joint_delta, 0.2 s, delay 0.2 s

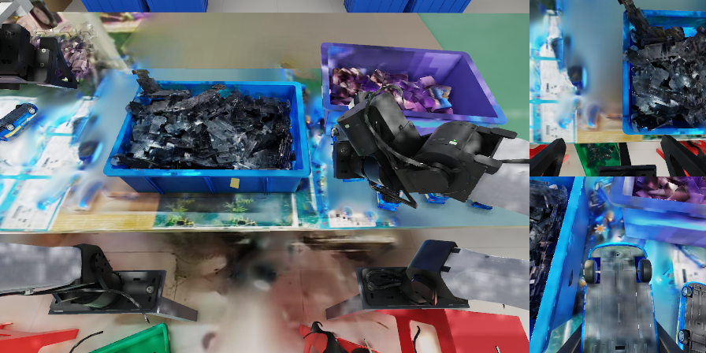R joints 46 57 42 -39 30 33, 235 -182 145, 70 2 -72, 4 -100 1, 49. L joints 13 76 98 -85 7 12, 270 356 298, 45 0 -89, -1 -100 0, 92. Camera -84 0 556, 54 -2 -84, -1 -100 1

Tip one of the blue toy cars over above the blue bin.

R473599633428412550457 L493459432558540525500
